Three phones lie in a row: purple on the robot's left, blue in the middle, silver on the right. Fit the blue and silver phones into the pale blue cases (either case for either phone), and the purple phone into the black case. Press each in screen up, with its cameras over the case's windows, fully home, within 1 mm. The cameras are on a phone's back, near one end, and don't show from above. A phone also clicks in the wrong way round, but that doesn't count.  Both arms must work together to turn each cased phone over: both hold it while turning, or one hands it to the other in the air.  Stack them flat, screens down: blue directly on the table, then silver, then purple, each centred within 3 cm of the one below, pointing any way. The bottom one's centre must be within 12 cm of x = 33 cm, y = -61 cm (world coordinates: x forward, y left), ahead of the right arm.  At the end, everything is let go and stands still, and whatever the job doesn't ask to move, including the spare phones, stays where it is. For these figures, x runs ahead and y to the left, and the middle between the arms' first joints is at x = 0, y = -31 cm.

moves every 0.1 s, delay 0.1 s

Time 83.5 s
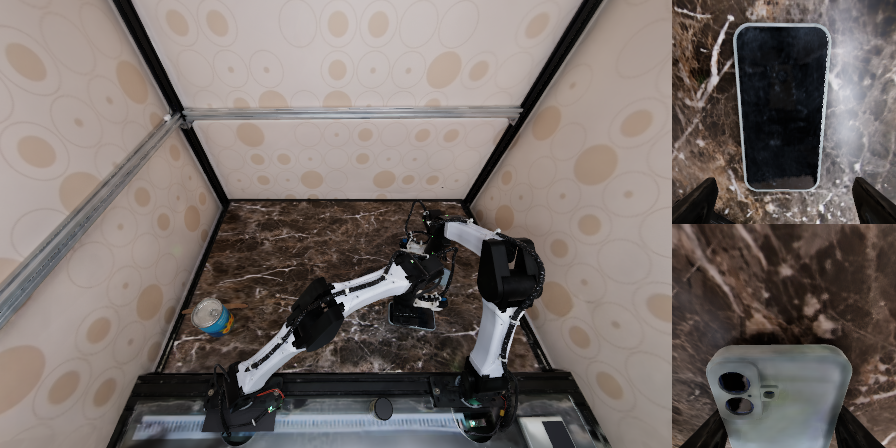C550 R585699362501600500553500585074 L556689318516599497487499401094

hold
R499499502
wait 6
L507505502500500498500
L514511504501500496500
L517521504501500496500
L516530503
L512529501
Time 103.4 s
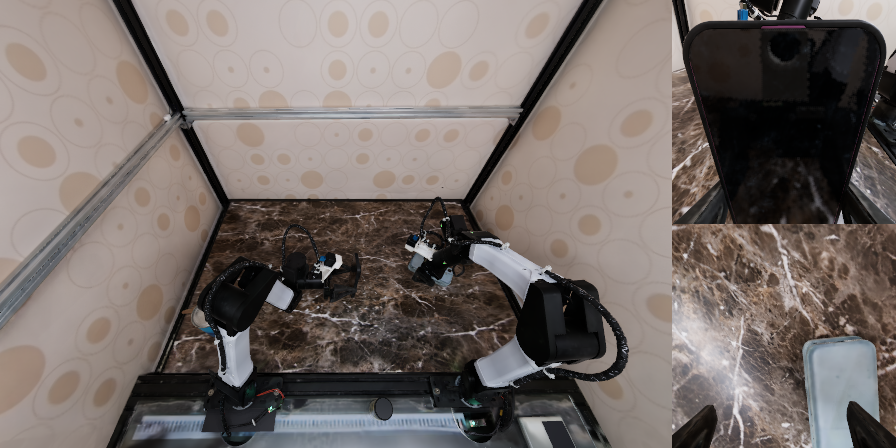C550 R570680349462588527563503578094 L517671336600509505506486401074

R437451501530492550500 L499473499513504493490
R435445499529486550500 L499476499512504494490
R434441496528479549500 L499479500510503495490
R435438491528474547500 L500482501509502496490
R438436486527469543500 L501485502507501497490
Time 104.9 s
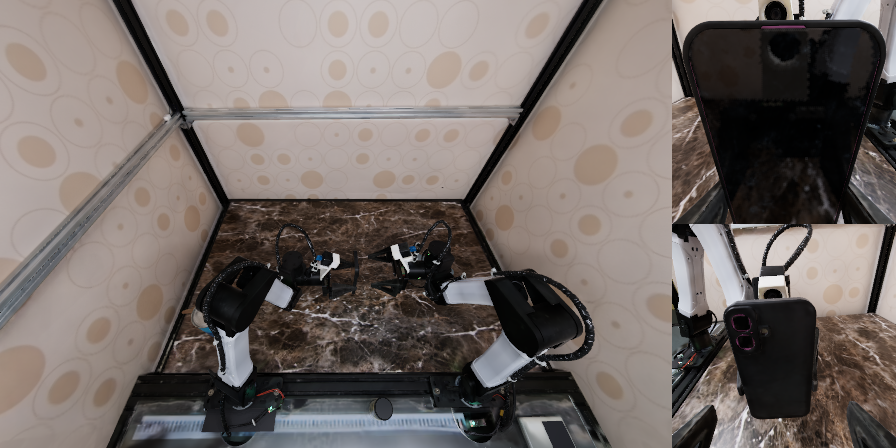C550 R528658336400503502502508600094 L517665336600501501501497400074

R500488499507498502500
R500489500506498502500
R500492500504499501500
R500495500503500501500
R500497500
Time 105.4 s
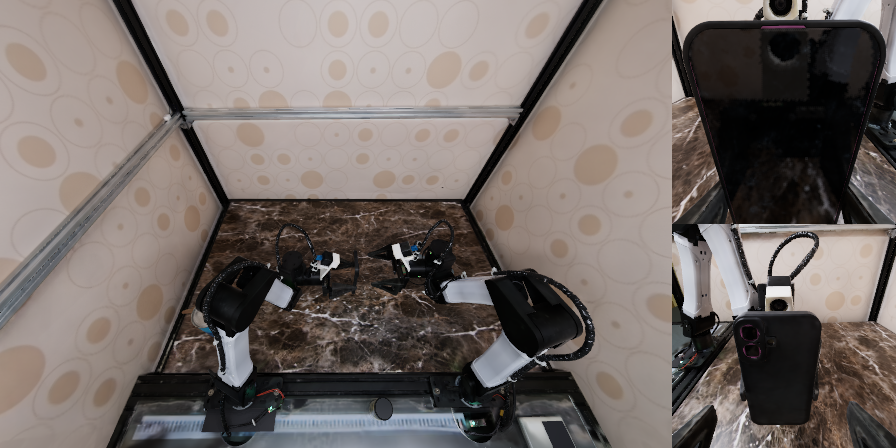C550 R528656336400501500500503600094 L517665336600501502502497400074

R500498500
hold
hold
hold
R493500502499502500500
R485501504499504500500
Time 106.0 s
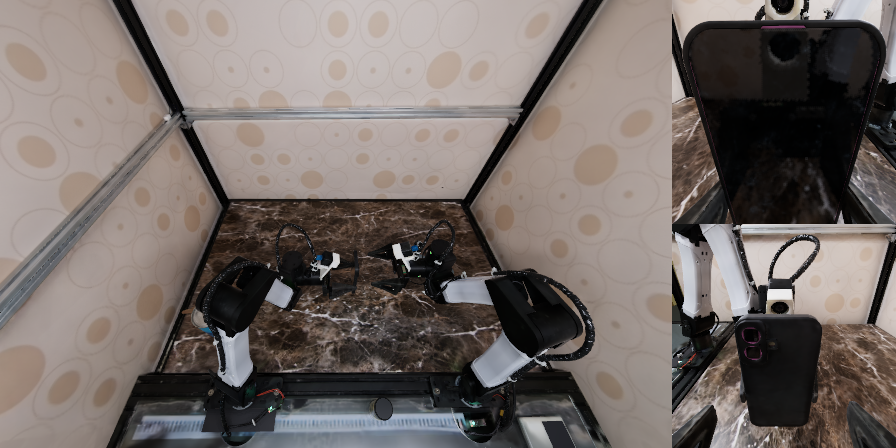C550 R528655336400501500500502600094 L517665336600501502502497400074

R477502503499504500500
R474503505498504499500
R476504507498504499500
R480506509498505499500
R485508506497503499500
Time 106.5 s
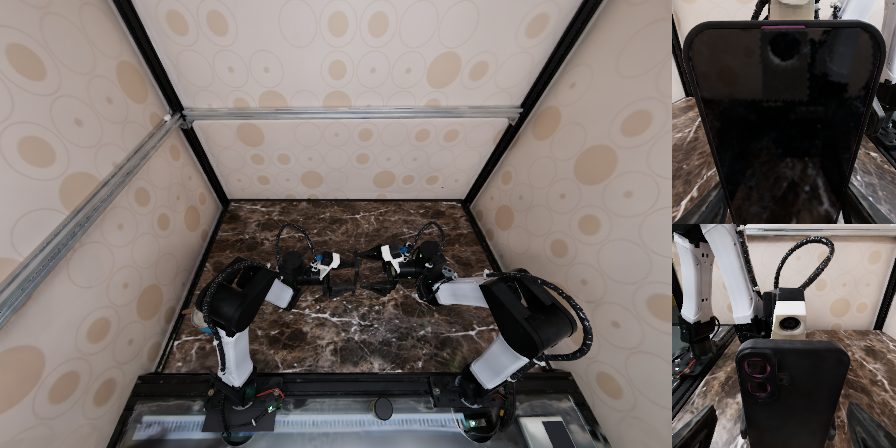C550 R519654334400500499499501600094 L517665336600501502502497400074

R489508503497501499500
R494506504
R496505505
R498506506
R498506506
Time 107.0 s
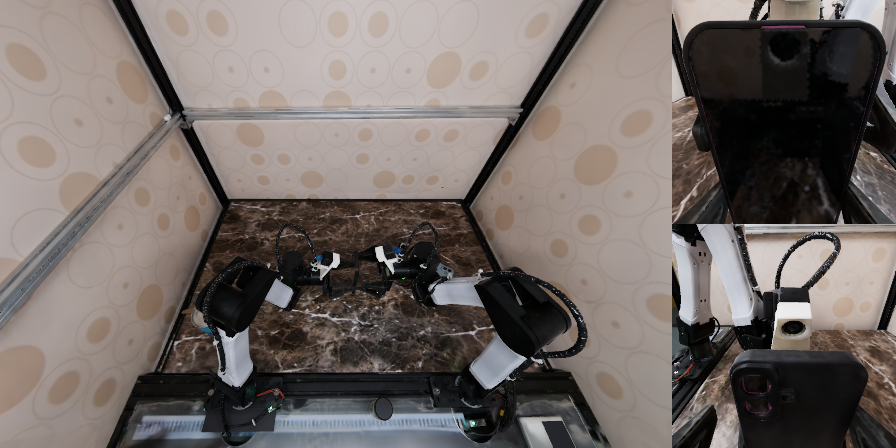C550 R516654333400500498498502600094 L517665336600502502502496400074

R498506506
R498506506
R499505505
R499503503
hold
hold
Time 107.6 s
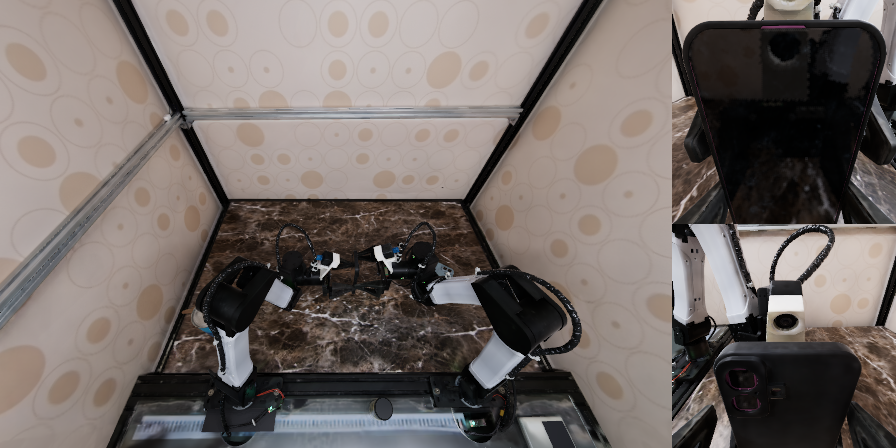C550 R516656335400501500500504600094 L517665336600502502502496400074

hold
hold
R500499500500500500460
R500499500500500500460
R501499499500499500460
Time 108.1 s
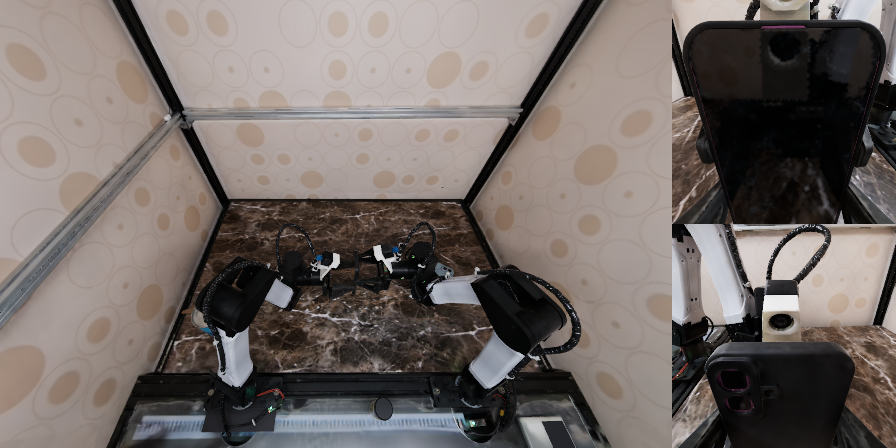C550 R516656335400501501501504600074 L517665336600502501501496400074

R501499498501499500460
R500499498500499500460
R500499499500499500460
R500499499
R500499499
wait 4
L500500500500500501521
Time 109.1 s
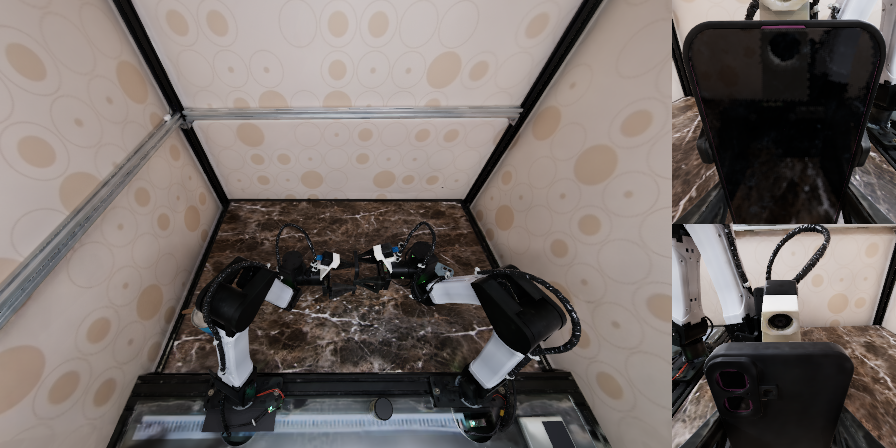C550 R516656335400501501501504600074 L517665336600502501501496400074

L500500500500500501521
L500501500500500500519
L500505498
R501498501 L500507497
R501498501 L499507497
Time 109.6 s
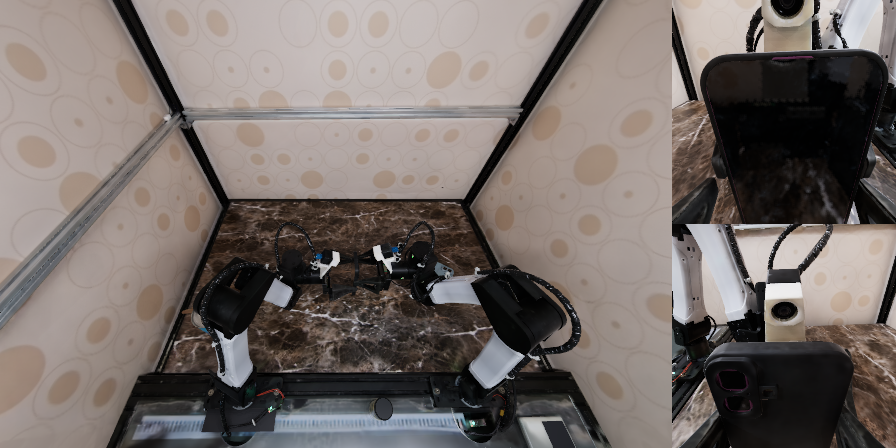C550 R516656335400502499500505600074 L517663336600501502502498400094

R501498501 L500507497
R501498501 L500507497
R513499502 L488507498
R526499502501502500490 L477506498
R545507509498514492490 L461505497
R558514513495525485490 L454502493
R564521516492532476490 L461498490501503500500
R565533520487535469490 L472493488503505500500
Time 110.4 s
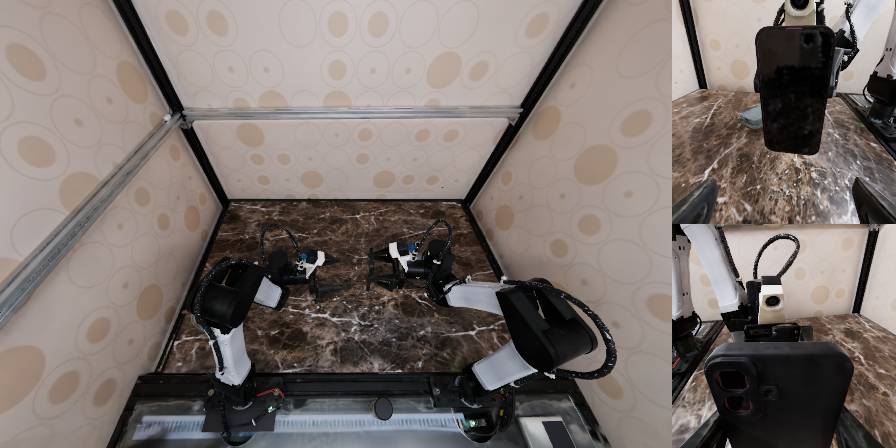C550 R529654339401507515515504599074 L504667339600502507507494400094

R567548521481533462490 L488490488504506500500
R568555520476530457490 L496493489503505500500
R570551518475524453490 L499497491500504500500
R571547512474519451490 L500499492
R572547506472511450490 L500499493
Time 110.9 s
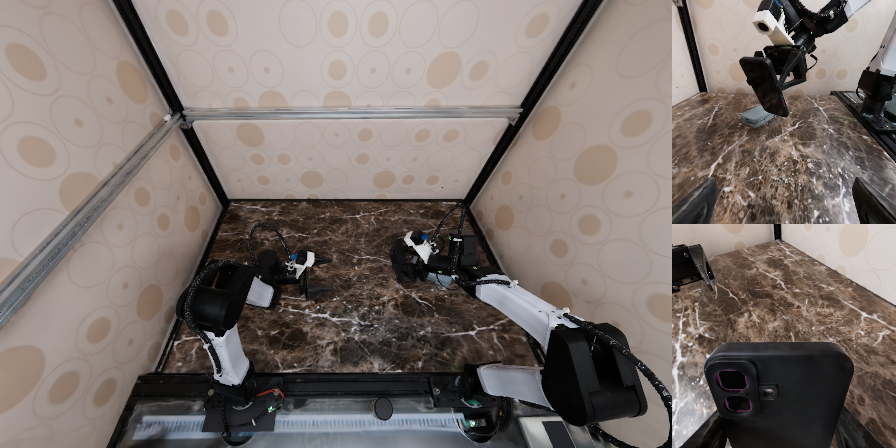C550 R556662353433555549559500581074 L499665337600501504504497400094

R573550501468506450490 L500499494
R572548496464500451490 L500498495
R571542493463495453490 L500497497
R563533488464492460490 L500498498
R556527483466491465490
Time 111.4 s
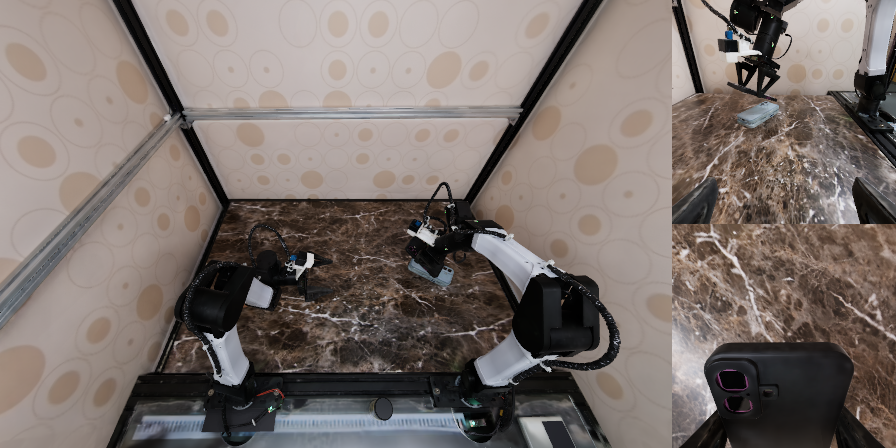C550 R579675364479594527561491579074 L499664336600501502502498400094

R543520476471492474490
R532514474476494481490
R521509473482495488490
R514505476486497493490
R509504478489498496490
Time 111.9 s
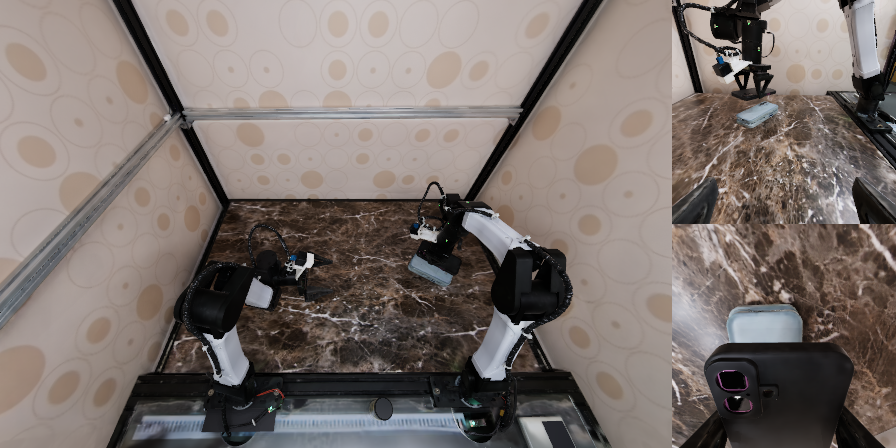C550 R589679363499600508555494584074 L499664336600502502502497400094

R507504481490498497490
R506504482490499497490
R506504483491499498490
R505504484492499498490
R503503487493499499490
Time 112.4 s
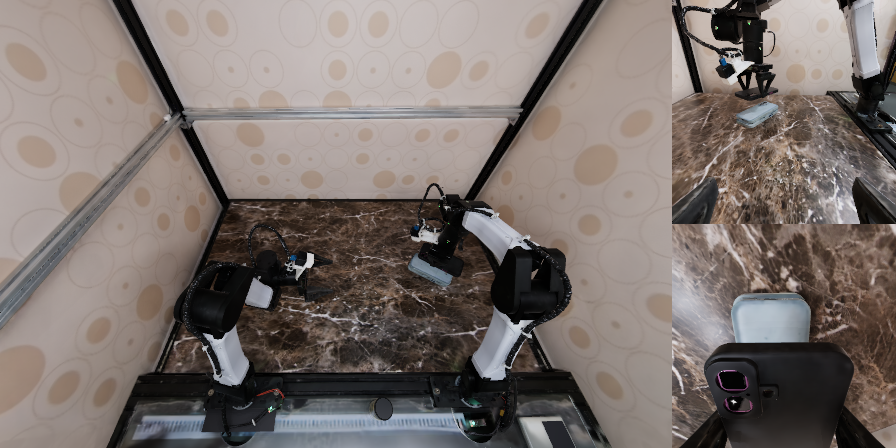C550 R590680361500600504554496584074 L499664336600502502502497400094

R501503491495499499490
R500502494497500500490
R500500498
R499499500
hold
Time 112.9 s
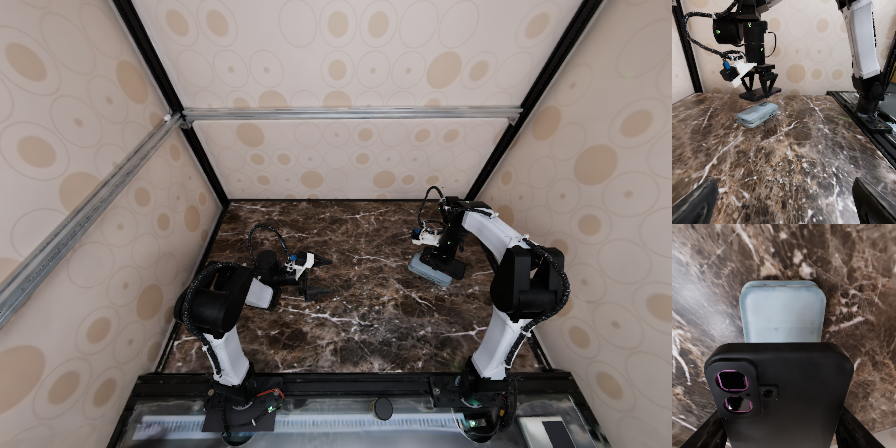C550 R591680359501600500553500585074 L499664336600502502502497400094

hold
R494506507502500500490
R490512514504500500490
R485522517504500500490
R482529518503500500490
R485528512
R491524507
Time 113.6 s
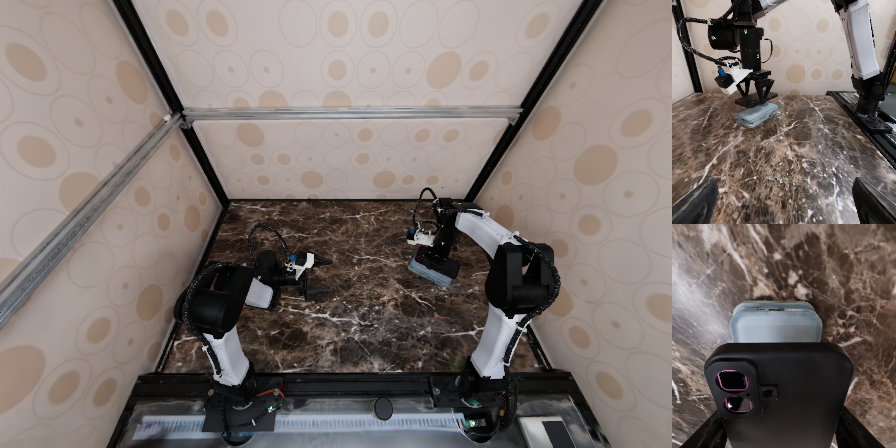C550 R587687363501600502551498586074 L499664336600502502502497400094

R497519499500503500490
R498517494498503500490
R498514493497502500490
R498511495
R498508497
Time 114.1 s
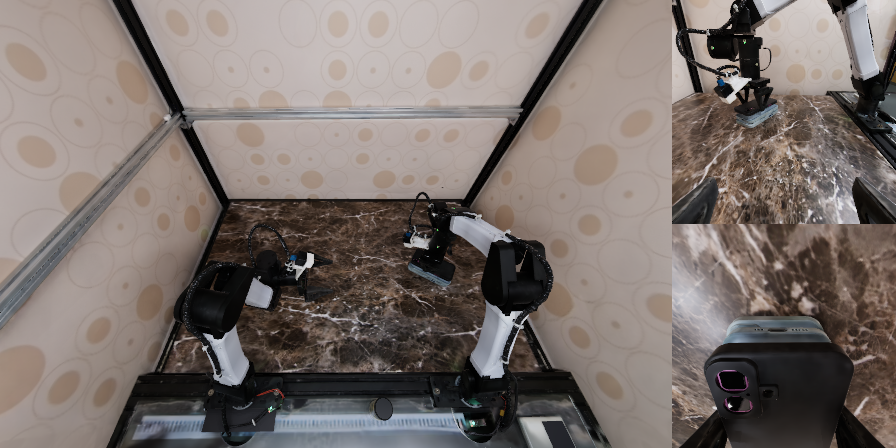C550 R586690362501600501552499585074 L499664336600502502502497400094

R498507497
R498507497499501500522
R498506497499501500522
R498506497499501500520
R498506497
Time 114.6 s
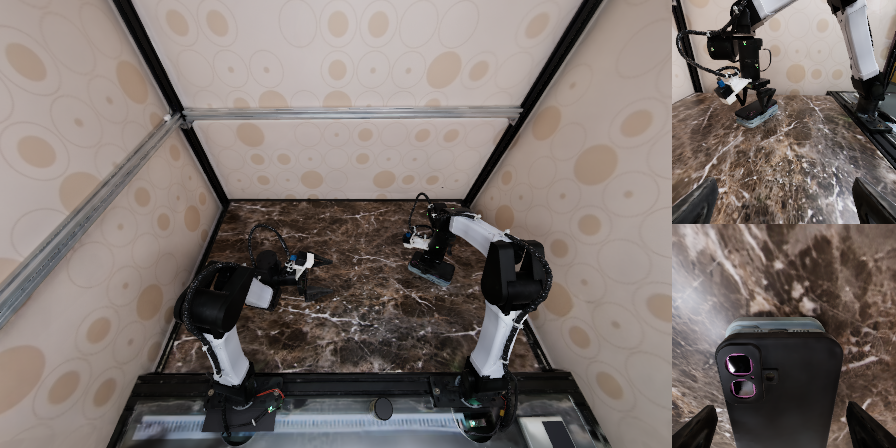C550 R586691362501600500553499585094 L499664336600502502502497400094

R499496498
R499487499
R500471500
R500455501
R500448502
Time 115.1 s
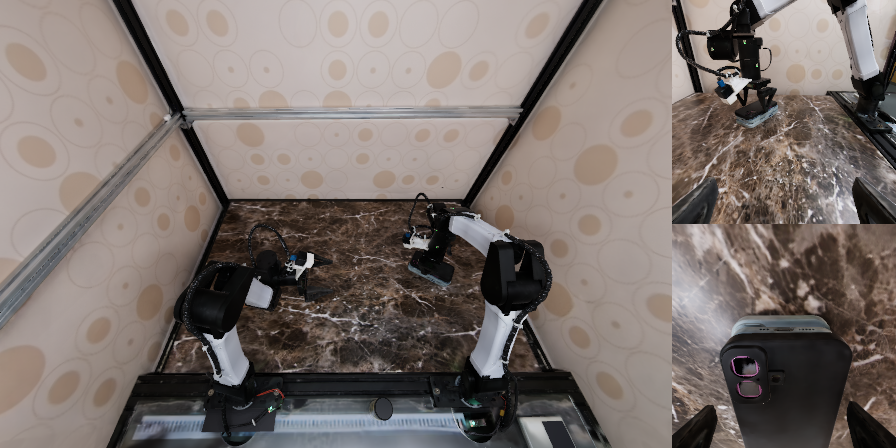C550 R586687362501600500553500585094 L499664336600502502502497400094

R500447498
R500456494
R500463492
R501474492
R501479493
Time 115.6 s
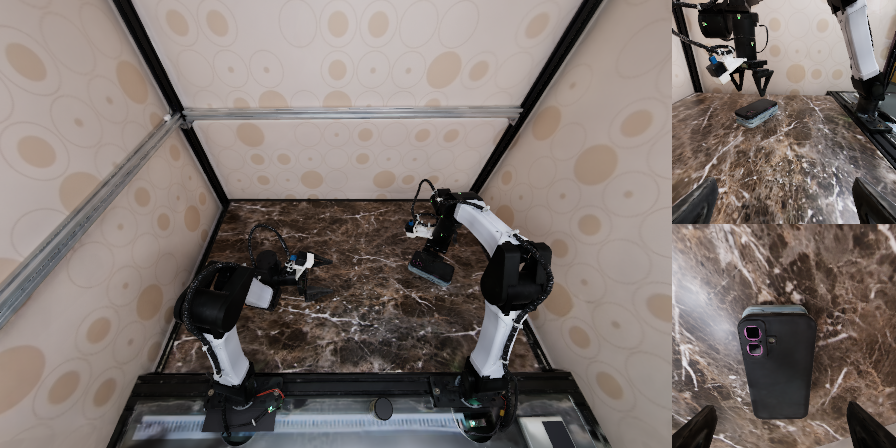C550 R586676363501600498553501584094 L499664336600502502502497400094

R501482496
R500482499
R500482500504500500500
R500483501504500500500
R500484501504500501500
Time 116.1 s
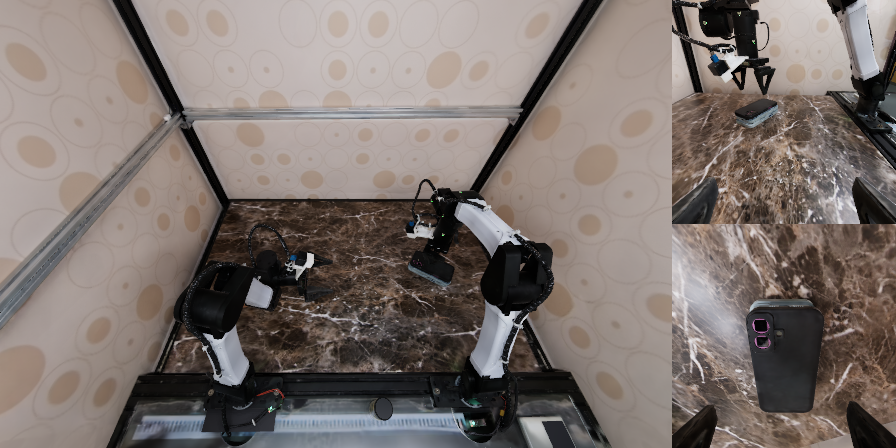C550 R586675362501600498554501584094 L499664336600502502502497400094

R500489501
R500496500
hold
R501502500
R501502500
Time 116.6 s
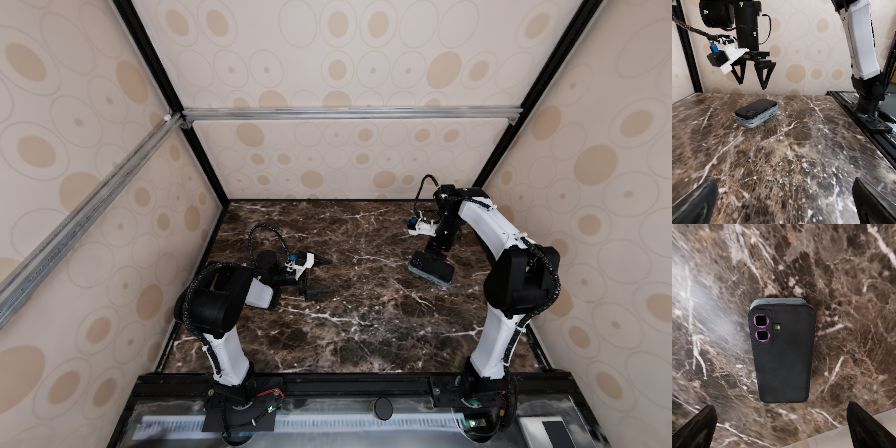C550 R586671362501600501554499584094 L499664336600502502502497400094

R501502500
R501502500
R500502500
hold
R500502500
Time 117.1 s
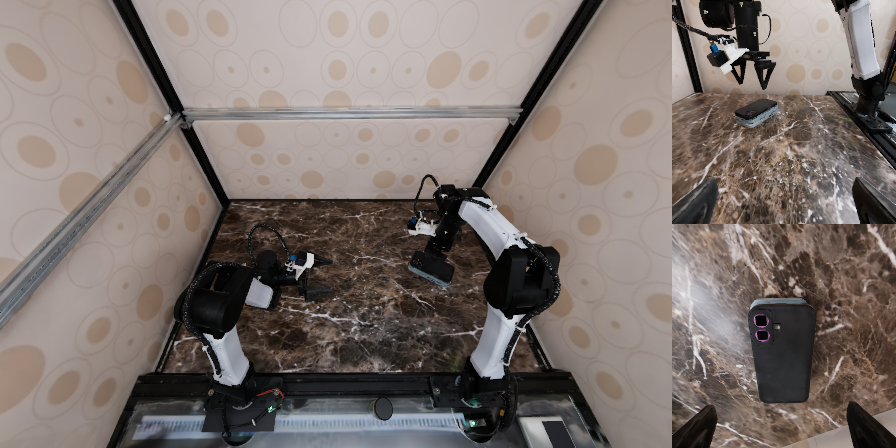C550 R586671362501600501554499584094 L499664336600502502502497400094

R500502500
hold
hold
hold
R500502499
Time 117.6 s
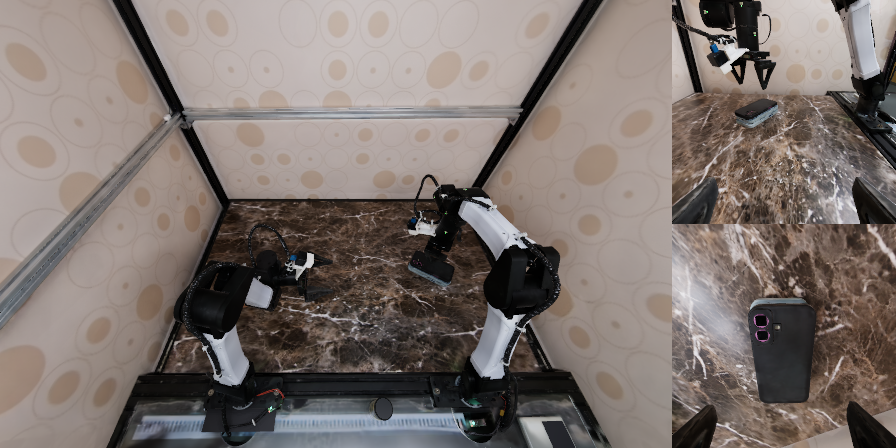C550 R586671362501600501554499584094 L499664336600502502502497400094

R500502499
R500502499
R500502499
R500502499
done
